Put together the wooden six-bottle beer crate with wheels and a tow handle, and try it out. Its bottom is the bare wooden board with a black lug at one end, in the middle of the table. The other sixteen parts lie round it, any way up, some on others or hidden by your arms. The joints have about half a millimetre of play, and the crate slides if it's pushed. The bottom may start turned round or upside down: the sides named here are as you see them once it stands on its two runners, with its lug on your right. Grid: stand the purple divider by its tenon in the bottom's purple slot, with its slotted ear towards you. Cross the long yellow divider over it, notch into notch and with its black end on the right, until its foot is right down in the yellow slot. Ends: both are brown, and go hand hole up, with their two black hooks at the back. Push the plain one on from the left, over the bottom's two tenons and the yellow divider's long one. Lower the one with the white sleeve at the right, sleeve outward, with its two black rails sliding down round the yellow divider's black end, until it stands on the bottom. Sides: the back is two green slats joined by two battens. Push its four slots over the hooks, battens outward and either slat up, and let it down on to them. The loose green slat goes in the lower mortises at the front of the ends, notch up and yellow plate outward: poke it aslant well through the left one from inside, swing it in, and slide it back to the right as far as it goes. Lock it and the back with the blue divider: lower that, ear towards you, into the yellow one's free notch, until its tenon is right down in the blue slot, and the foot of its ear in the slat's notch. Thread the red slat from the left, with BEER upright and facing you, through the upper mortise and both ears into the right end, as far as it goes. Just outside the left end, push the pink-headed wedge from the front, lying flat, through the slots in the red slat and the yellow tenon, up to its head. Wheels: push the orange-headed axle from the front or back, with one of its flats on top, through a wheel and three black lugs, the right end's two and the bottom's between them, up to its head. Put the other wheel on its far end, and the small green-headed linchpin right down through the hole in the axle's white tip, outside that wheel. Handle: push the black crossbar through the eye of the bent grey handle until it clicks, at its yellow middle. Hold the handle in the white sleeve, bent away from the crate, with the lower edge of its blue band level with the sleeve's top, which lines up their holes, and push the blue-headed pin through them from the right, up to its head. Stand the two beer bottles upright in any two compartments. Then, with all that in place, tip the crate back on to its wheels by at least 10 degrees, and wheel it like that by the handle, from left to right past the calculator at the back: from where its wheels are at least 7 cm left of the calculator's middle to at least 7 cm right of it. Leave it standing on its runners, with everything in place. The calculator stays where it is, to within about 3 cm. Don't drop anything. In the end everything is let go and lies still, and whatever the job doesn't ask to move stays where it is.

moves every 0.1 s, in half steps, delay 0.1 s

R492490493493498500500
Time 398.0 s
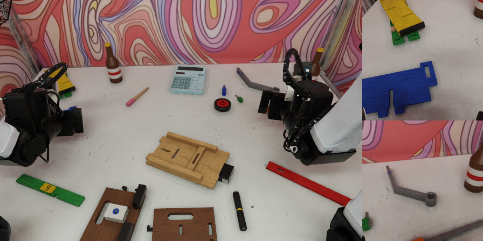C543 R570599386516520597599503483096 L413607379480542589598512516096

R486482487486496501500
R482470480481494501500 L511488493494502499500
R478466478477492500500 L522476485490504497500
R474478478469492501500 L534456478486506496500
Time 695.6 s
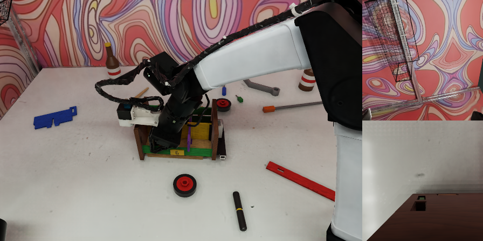C543 R481612349455589504510501599017 L466498346517489598518403486086

L546544552484504516500
R504496500 L539548553482504515500
R507490500 L532548556481502512500
R510484499 L531554566479500513500
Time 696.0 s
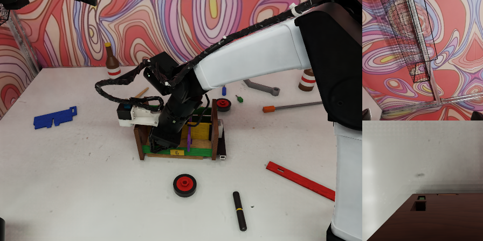C543 R481612349455589504510501599017 L471506355515499599527404495086

R510484499 L530550552481502512500
R512478500 L525558552478502510500
R513472501 L516558556476498509500
R515466502 L512562567474496508500
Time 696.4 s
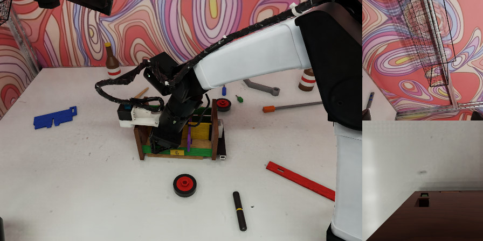C543 R482613348457590502510502599017 L473513364511509599532405505086

R512464503 L514556552479498509500
R511462504504500505500 L510564550477498508500
R514462504 L503566550475496506500
R518462506 L496568562474492505500
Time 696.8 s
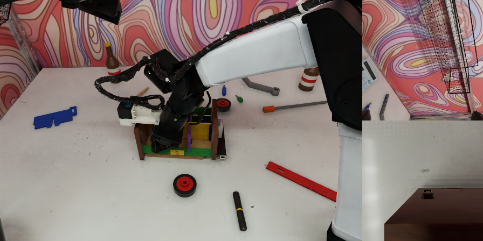C543 R483610347457590502510503599017 L473521372507520598536408517086

R518466506 L501560549476496505500
R518466506 L498566547475496504500
R516464505501502503500 L492568546473494503500
R516462505 L484574555472490504500
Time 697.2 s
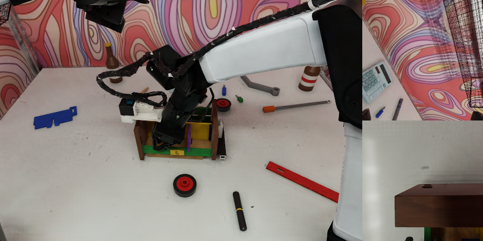C543 R484608347456590502510503599017 L471530380501531595537412529086

R513464505 L488564544475492504500
R512466503498504503500 L486570540473492503500
R512466500496506502500 L480572539472490500500
R512464500496508502500 L471578546472488500500
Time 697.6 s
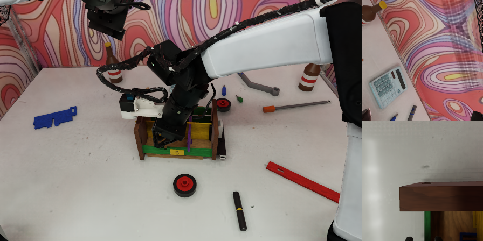C543 R484606347456590501510504599017 L468539387495542591536416541086

R513468501496508502500 L479570536474490501500
R512468500494510503500 L476574533474490501500
R512468500494512503500 L474574533473488498500
R512464500491512504500 L463580536469486498500
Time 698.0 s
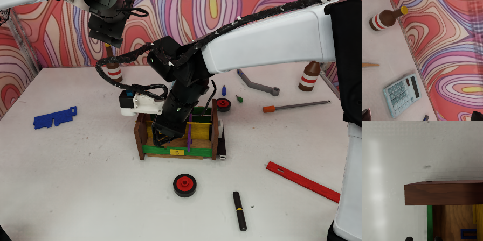C543 R484604347456590500512506599017 L463548393488552585534422553086

R512468500494512503500 L471568530475488499500
R512466500494512503500 L471572522473488498500
R511466497492514502500 L466574519471486497500
R511462497489514503500 L455582525470482496500
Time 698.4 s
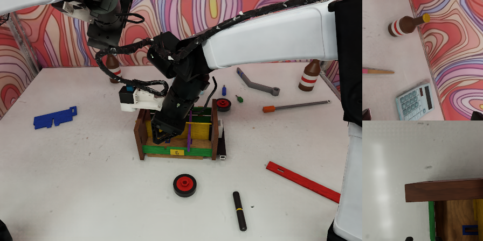C543 R484602346456590498516510598017 L457557398482561577529428564086

R509452496484520504500 L446590524465480496500
R511446493479524504500 L448596518464480495500
R512446491476526502500 L451590513465480496500
R514446487474526501500 L448590507465478496500
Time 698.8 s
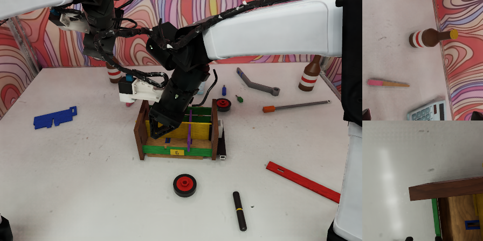C543 R484596346454589495523517596017 L448568402476571566520437575086

R515446483469528501500 L445590503464478495500
R517452482469528501500 L446586501466478494500
R516454481468530500500 L443586495465476493500
R516454481466530499500 L442588489465476493500
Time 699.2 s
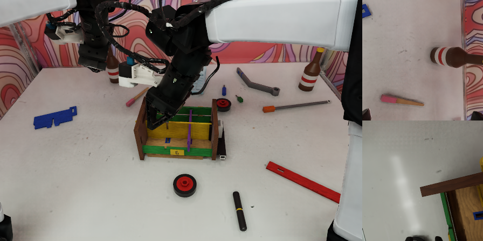C543 R483588345452587490533528590017 L440578404471580552509448585086

R515454483468528500500 L448582486465476493500
R515454483466530499500 L440578479465474493500
R516460481464530498500 L435572472465472493500
R515464483467528497500 L439564467468474495500
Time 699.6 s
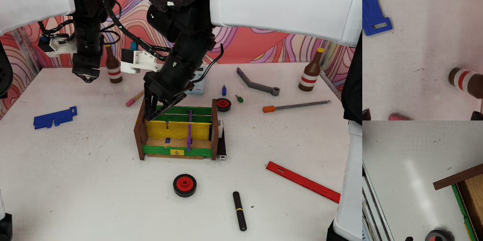C543 R483580343449585486543540581017 L430588405468587538496459591086

R514468485467526497500 L432550458468474500500
R514470485465526496500 L430538450468474502500
R513470486465526496500 L425530442468474502500
R511482490472522496500 L439526450473480503500
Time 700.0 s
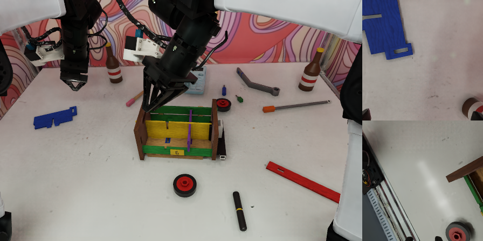C543 R483573341446582481551550570017 L420592401464590525484468593086

R512484488472522496500 L444524449475480504500
R511484490474520497500 L453520450475482504500
R510480494476520498500 L454518448475484504500
R509482496478518499500 L455518451476484505500
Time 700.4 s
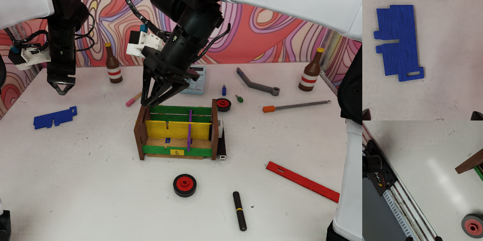C543 R483569339445580477557556560017 L411593396462591515475474593086

R509488496479516497500 L460516454476486505500
R508498498484512495500 L472516461479490504500
R508498498486510496500 L477514464481492505500
R509498501488510497500 L478512466483492506500
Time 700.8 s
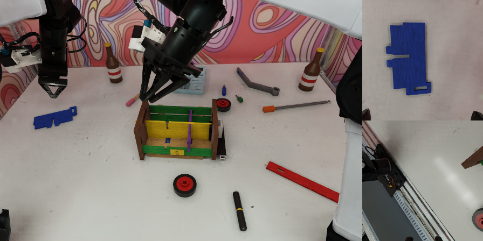C543 R483566338443578475560560552017 L407593393461592509470478593086

R509496501488510497500 L474512464483492506500
R508494502488510497500 L472512465481492505500
R508494502488510497500 L470512464481492505500
R508496502488510497500 L473510463481492505500
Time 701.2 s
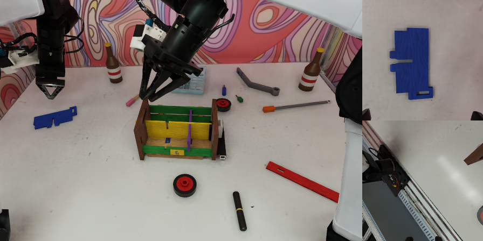C543 R483564338442577474562562548017 L405593392461592507468480593086

R508502502490508497500 L480510467484494504500
R508504502492506498500 L484510472485494505500
R507506504495504497500 L487510474485496505500
R507506504495504497500 L487510474485496505500
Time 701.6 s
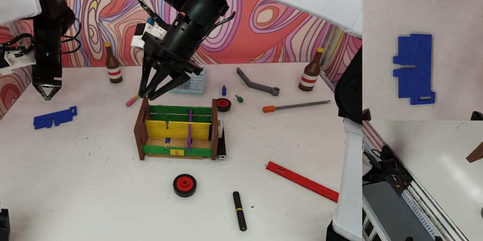C543 R483563337442577474563563546017 L404593390461592505466481592086

R509506505495504497500 L487510474485496505500
R507506504 L487510474485496505500
R505504503 L489510480488498505500
L492512486491498504500
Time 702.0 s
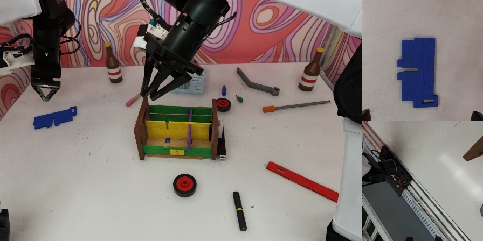C543 R484564338442577473564563543017 L403593389459591502466483592086

L496512491493500500500
L499512495
L499508497
L500504500
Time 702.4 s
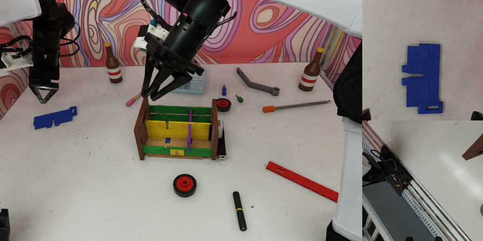C543 R484564338442577473564563543017 L402594387458591499465485593086

hold
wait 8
L490522501497500498500
L478542501492500498500
L466564503489500496500
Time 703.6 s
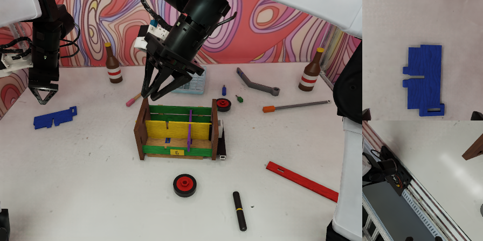C543 R484564338442577473564563543017 L401595387458591497465487593086

L459578506489500496500
L463578508489502496500
L468570511493502496500
L475558515496502495500
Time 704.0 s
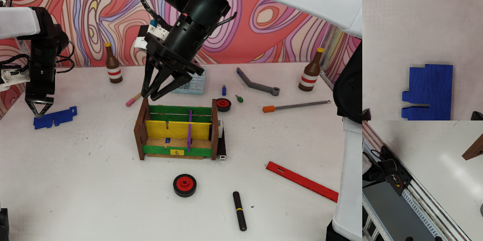C543 R484564338442577473564563543017 L394607386460591488464496593086

L479548513498502496500
L486534513
L489528510
L492524507
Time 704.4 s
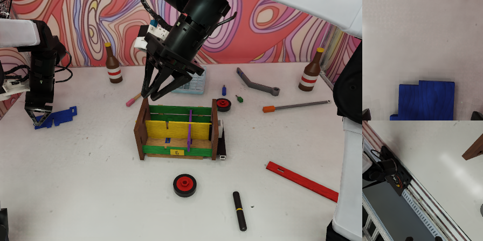C543 R484564338442577473564563543017 L390615386461591485464500593086

L493524505
L493522505
L494520506
L494518506
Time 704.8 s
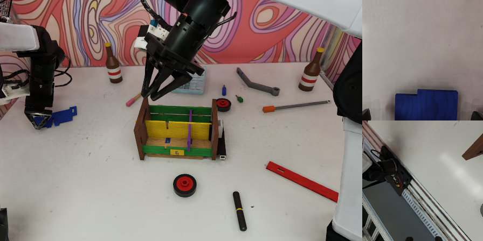C543 R484564338442577473564563543017 L389618386462591485464500593086

L494520506
L494518506
L497514505
L499508506
